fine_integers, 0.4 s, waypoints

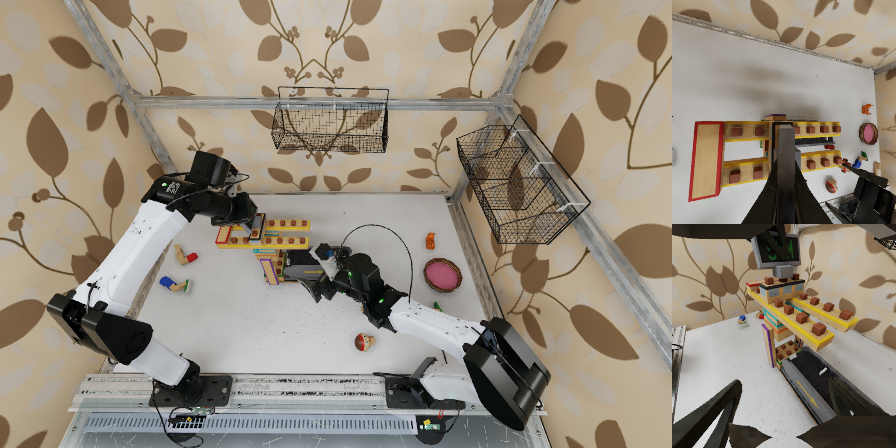R 268 -8 204, 53 79 -29, 83 -56 -1, 93. L 373 162 302, 50 -26 -82, 0 -95 30, 11. Camera -112 -76 867, 63 1 -78, 1 -100 0
26781,-820,20394,-19048,-10058,-14024,9312,37336,16246,30227,27458,1199,7428,1134

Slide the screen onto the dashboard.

26778,-923,20468,-18937,-10183,-14086,9400,37336,16246,30027,27473,1058,7515,0
